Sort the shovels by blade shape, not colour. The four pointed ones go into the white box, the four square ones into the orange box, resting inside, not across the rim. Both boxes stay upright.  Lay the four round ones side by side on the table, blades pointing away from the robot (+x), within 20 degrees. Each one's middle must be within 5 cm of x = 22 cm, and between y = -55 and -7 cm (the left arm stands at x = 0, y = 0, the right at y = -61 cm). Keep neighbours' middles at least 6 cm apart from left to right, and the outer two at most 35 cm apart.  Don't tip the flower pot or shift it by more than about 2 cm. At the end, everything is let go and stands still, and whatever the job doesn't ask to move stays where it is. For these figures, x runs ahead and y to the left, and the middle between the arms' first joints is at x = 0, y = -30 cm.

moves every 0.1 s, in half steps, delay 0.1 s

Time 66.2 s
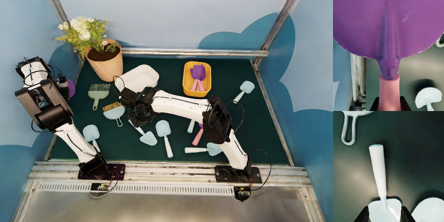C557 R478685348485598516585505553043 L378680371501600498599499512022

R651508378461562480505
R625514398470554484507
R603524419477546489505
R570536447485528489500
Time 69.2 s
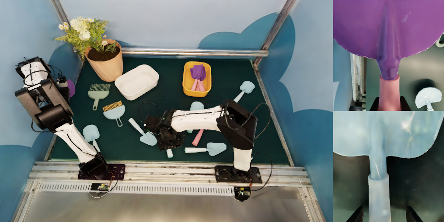C557 R506705327504600498598497521051 L378680371501600498599499512022

R491520504
R491518504501500504460
R489516505501500506460
R497512507502500502476
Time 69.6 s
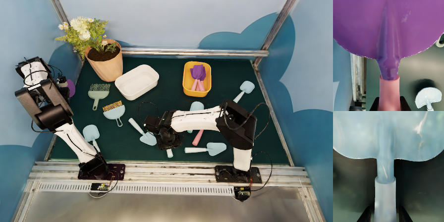C557 R504705327500600498598500521022 L378680371501600498599499512022

R501508506502500500488
R503506505502500498488
R507504505502500498488
R509472502
R513440501
R518402500501500494490
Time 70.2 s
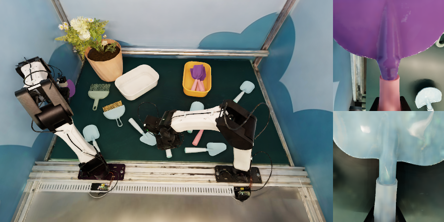C557 R506705326503600497598498521022 L378680371501600498599499512022

R515368501501500494490
R494378510505500503490
R486408511506500509490
R495450507505500505490
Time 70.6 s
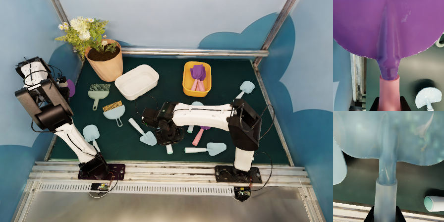C557 R505689327502600497598498521022 L378680371501600498599499512022

R497470507
R495474507505500505490
R490474510506500507490
R488474511506500507490
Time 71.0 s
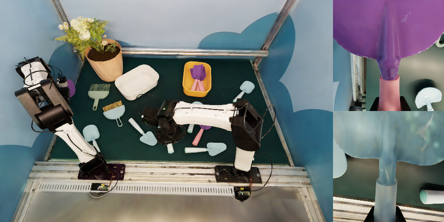C557 R506689327504600497598496521022 L378680371501600498599499512022

R488474511506500509490
R490478510506500507490
R494484508505500505490
R495490507
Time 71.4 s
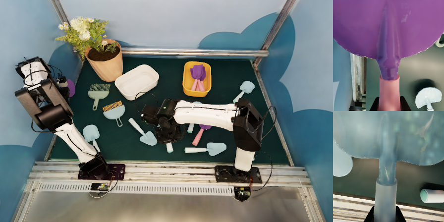C557 R505686327502600498598498521022 L378680371501600498599499512022

R499496504
hold
hold
hold
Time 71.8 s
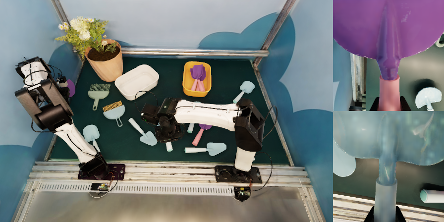C557 R505685328501600499598499521022 L378680371501600498599499512022

hold
R500500520498514500490
R501500543498528498490
R497510568500542502490
R495528585499548504490
R498580562498536500490
R496616538498520500490
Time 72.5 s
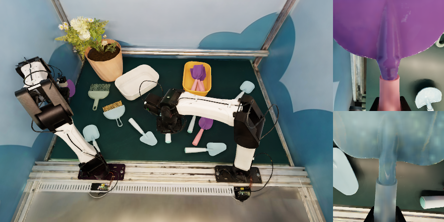C557 R505685340498600501600502499022 L378680371501600498599499512022

R497628507497506497490
R500624492495498495490
R498588492495498497490
R502558491497498497490
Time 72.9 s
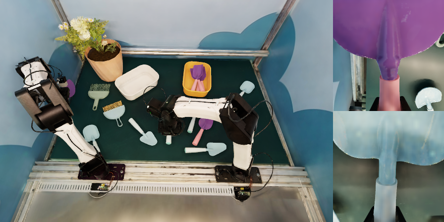C557 R507701341500600500600500496022 L378680371501600498599499512022

R498532492498498498514
R498522492497498497514
R504518489495498495512
R508514488495498495500
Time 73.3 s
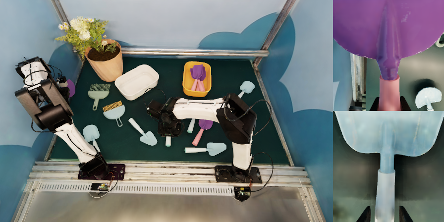C557 R506702341499600501600501497035 L378680371501600498599499512022

R510480488495500495500
R513448487495500495500
R517410494497500495500
R520384500
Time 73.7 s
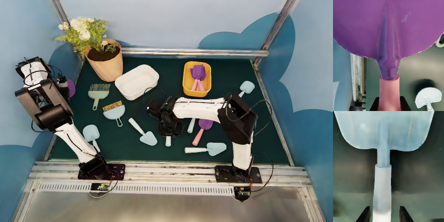C557 R506696341500600500600500497035 L378680371501600498599499512022

R551418515497508497500
R582464527495514495500
R621506555494526493511
R635524572495532495511
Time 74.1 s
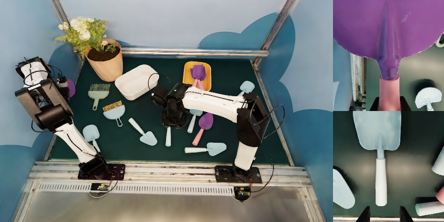C557 R515683347497600503599503488040 L378680371501600498599499512022

R625534574495532497511
R607536572498528500506
R567542542496518499500
R538546516493508497500
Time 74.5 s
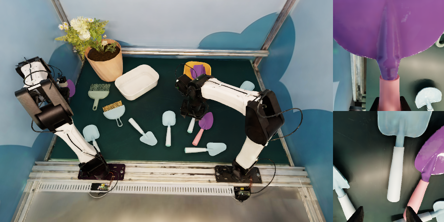C557 R535687360500600501594501467050 L378680371501600498599499512022

R510536500493500497500
R503530495494498499500
R501526496494498499500
R501526494493498497500
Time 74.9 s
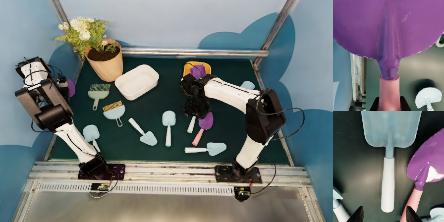C557 R536688360499600502594501466050 L378680371501600498599499512022

R502526491493498497500
R502526491493498497500
R502524491493498497500
R499516494
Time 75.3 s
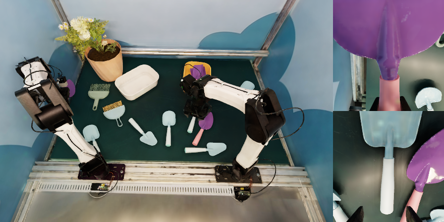C557 R537690360500600500594500467050 L378680371501600498599499512022

R497508497
hold
hold
hold
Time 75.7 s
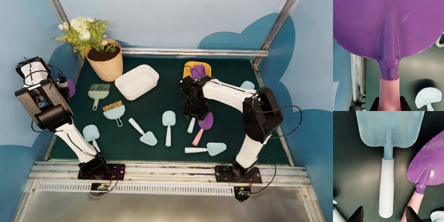C557 R536691360500600499594499467050 L378680371501600498599499512022

hold
R501526504500504500500
R502554508500508500500
R501564506500506500500
R499560506
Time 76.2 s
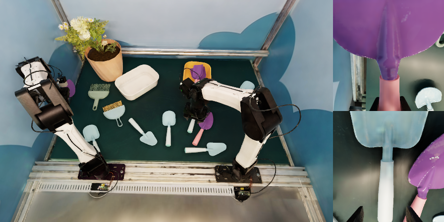C557 R537698358502600497594497467050 L378680371501600498599499512022

R496540511505504503500
R494530512505504503500
R496524509
R499522506
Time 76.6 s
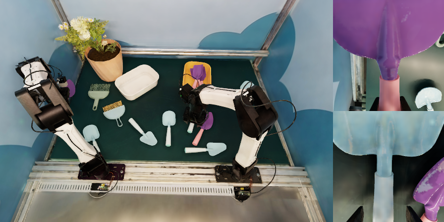C557 R537704358501600497594498467050 L378680371501600498599499512022

R499516504
R499512506
R499510504502504502460
R499506506502504502460
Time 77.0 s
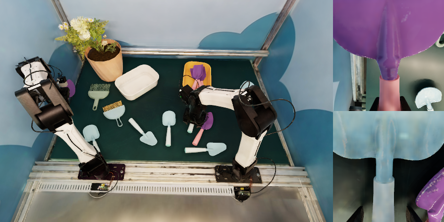C557 R536705359500600498594500467033 L378680371501600498599499512022

R505504503502504498476
R505502503500504498488
R506500501500504498488
R508498498499504496488
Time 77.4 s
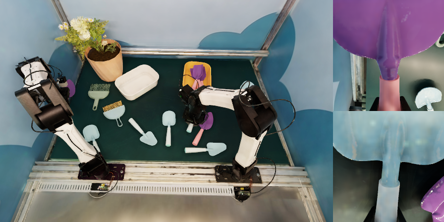C557 R536705359499600499594500467022 L378680371501600498599499512022

R509468496
R511438493
R514400489495504495490
R512366491497504495490
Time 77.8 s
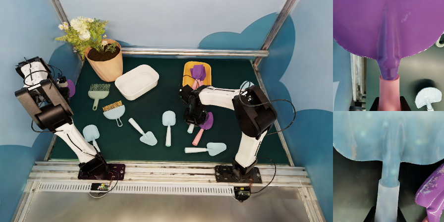C557 R537702357502600495594497467022 L378680371501600498599499512022

R503380505504504499490
R500412508507504503490
R505452503
R506470501
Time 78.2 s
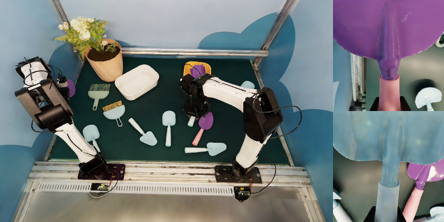C557 R536689359500600497594499467022 L378680371501600498599499512022

R505474503
R501474506
R500474508504504501490
R500476508505502503490
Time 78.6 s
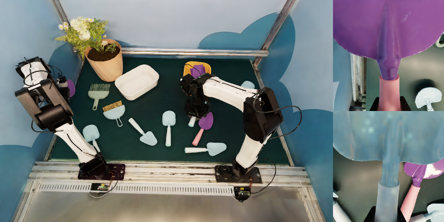C557 R536688359501600497594498466022 L378680371501600498599499512022

R501482506
R502490502
hold
hold
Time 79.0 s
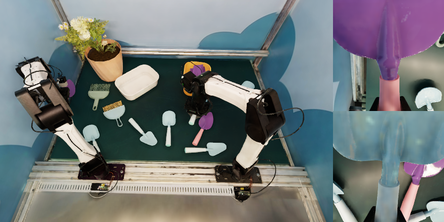C557 R537685360500600498594500465022 L378680371501600498599499512022

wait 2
R492498481502488500490 L526486498500506500490
R483492463502478500490 L555472498500510498490
R465496436504460501490 L604472514500524500490
R452504413504446501490 L641474526502536502490
R452532416502448500490 L665486543500544500490
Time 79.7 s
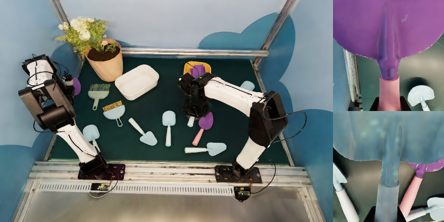C557 R532683352498600501598502480022 L391678375500600499600500499022

R453552437502458500490 L669498556496548499490
R471586470502476500490 L664504562494550499490
R482610492502490502490 L661506566492550500490
R498614500500496498490 L652510572490552500490
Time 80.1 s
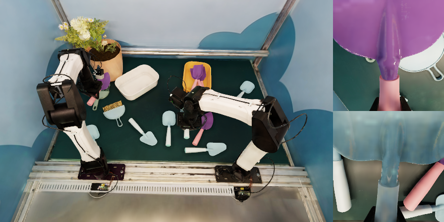C557 R527691343498600500600502496022 L421677386500600499594500467022

R504606499497498497490 L644510576488554501490
R502570502500498498490 L628508584494552501490
R502544500500498498490 L614506587500548502490
R502524500500498498514 L599510593514542499490
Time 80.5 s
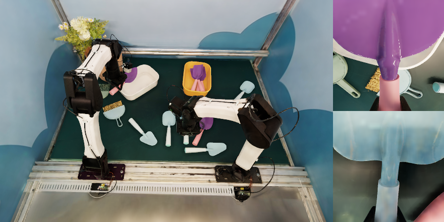C557 R527702343499600499600501496022 L445678402500600500581500441022

R503518497500498498514 L590516599524538499490
R507514494497498497511 L557558563510528500490
R510512492497498495500 L533594536497518503490
R512484489497498495500 L510622516487506505490
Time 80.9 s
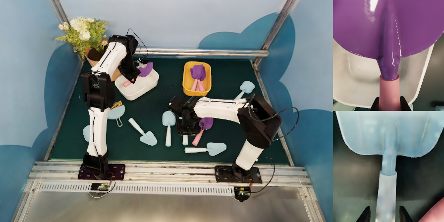C557 R527702343499600500600501496035 L457682413502600507571503429022

R516456488496496493500 L498634509485500505490
R524410488496496493500 L495622505489500505490
R532376489496494491500 L495606505493500504490
R565384489498490490500 L495568505
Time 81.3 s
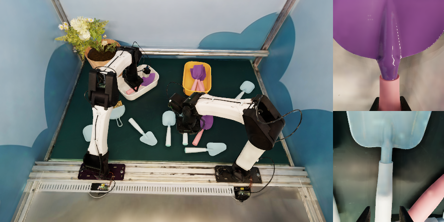C557 R527690343499600500600501497035 L457700412500600497570498429022

R598410490499486486500 L495540505
R638460495503484485500 L495518503500500502514
R653492506507482486500 L495506503500500502514
R668514507508480488505 L494500501498500502511
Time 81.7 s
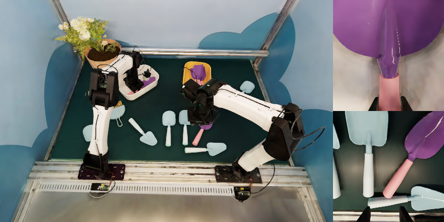C557 R544676345499600505600501498035 L457703412500600498570499429034

R672520508505476487505 L494496499
R664518510506474490500 L496452501504500501500
R656518512506472492500 L496408499508500500500
R655518516507472494500 L503372493512498499500
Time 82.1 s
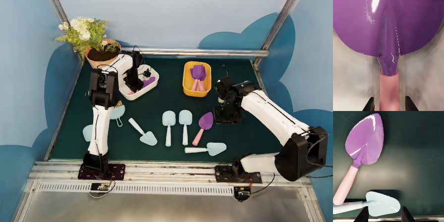C557 R573677347503599510600497497039 L457701412500600498570499429034

R655518523509472494500 L508344488516498496500
R645512527509478496500 L522360468512492497500
R635508527510480498500 L536392449505488497500
R588512517506488499505 L575438422500482498500
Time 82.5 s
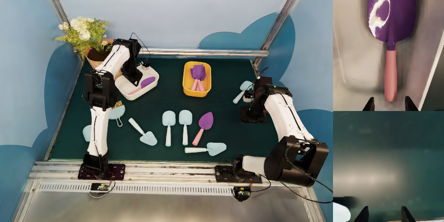C557 R601677348507599513600493494039 L460681411502600507572503431034

R552510513504494501505 L603466411497478497500
R516508515505492503500 L626484396499474496506
R503508514503492503500 L636488394505472495506
R499508515503494503500 L635488392511470493506
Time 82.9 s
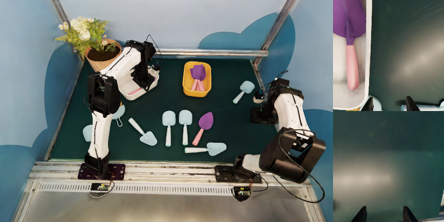C557 R607678348508599513600492494043 L479679394502600502575500434040

R495506515503494503500 L636486394514468491500
R495506515503496503500 L639494397513468493500
R497506515503496503500 L642504400511468493500
R497506515503496503500 L639508397509468496505
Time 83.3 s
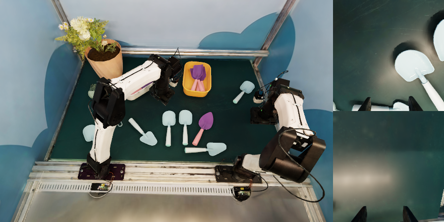C557 R607678348508599513600493495043 L503679373504600506580501440042

R498502511 L634510392508468498505
R497500507 L641518398511468495505
L647528405513470493500
L627556416511474493500
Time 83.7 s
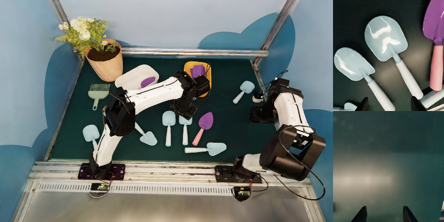C557 R607679350506599514600494497043 L528679353507599510584500445049

L611576430511478493500
L564578455506486499500
L534566476504494501500
L512538499504494501500
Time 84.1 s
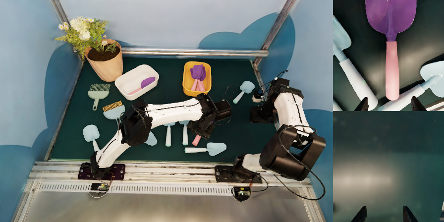C557 R607679350506599515600494497043 L541689339508599512585499448049

L504524507505496503500
L502518510505496503500
L500518510505496503500
L501518512505496503500
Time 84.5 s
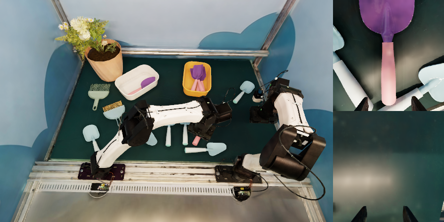C557 R607679350506599515600494497043 L542690340509599512586499449049

L500518510505496503500
L498518509505498505500
L497514505
L497508505
